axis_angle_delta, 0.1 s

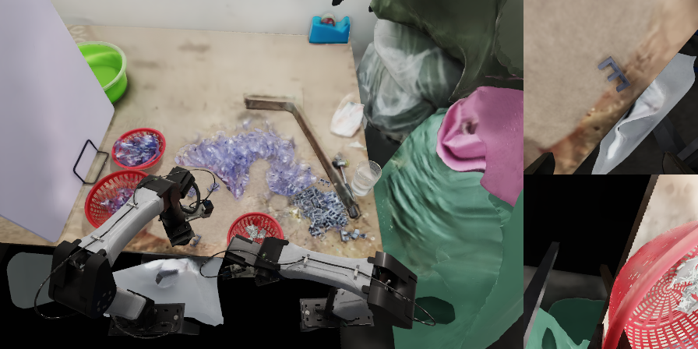R 128 -63 87, 23 4 -97, 95 21 23, 10. L 230 184 104, -7 2 -100, -89 -46 5, 80. Camera -81 -49 957, 51 -2 -86, -3 -100 1

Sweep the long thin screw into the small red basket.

right position: 6.1 -2.9 -0.4; rotation: -0.10 0.12 0.99 8.6; gripper: 0.2
left position: 0.5 0.3 1.7; rotation: -0.16 -0.79 0.59 4.1; gripper: 8.0
